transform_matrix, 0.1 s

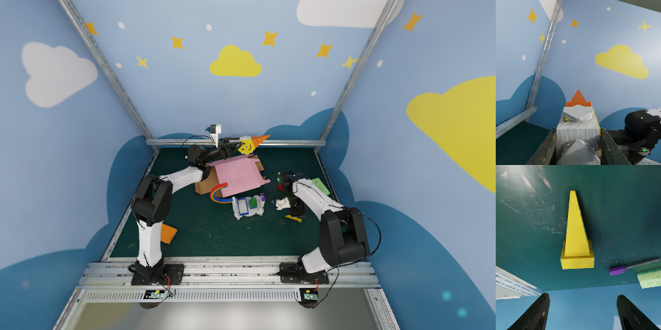R 245 -325 87, -5 -44 -90, 98 -17 3, 61. L 452 -30 343, 18 -91 36, -94 -6 32, 38. Camera -52 -56 800, 63 -2 -78, -1 -100 2
right matrix: 0.167 0.984 -0.054 0.245 0.881 -0.174 -0.441 -0.325 -0.443 0.026 -0.896 0.087; gripper: 0.061
left matrix: 0.271 -0.945 0.185 0.452 0.401 -0.064 -0.914 -0.030 0.875 0.322 0.362 0.343; gripper: 0.038

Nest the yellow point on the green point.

right matrix: 0.155 0.985 -0.078 0.239 0.881 -0.173 -0.440 -0.326 -0.447 0.000 -0.895 0.087; gripper: 0.062
left matrix: 0.271 -0.945 0.185 0.452 0.402 -0.063 -0.914 -0.030 0.875 0.321 0.362 0.343; gripper: 0.000
